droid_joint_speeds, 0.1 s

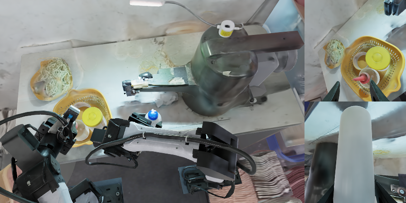R joints 67 102 79 -86 44 -70, 210 -26 149, 55 -48 -68, 60 79 -7, 57. L joints 28 40 46 -51 31 62, 227 242 215, 78 -17 -61, -51 -73 -45, 44. Camera -18 17 874, 38 -7 -92, -16 -99 1

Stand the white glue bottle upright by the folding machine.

[0.00, 0.07, -0.15, 0.21, 0.00, 0.03, 0.83, 0.00, 0.00, 0.00, 0.00, 0.00, 0.00, 0.50]
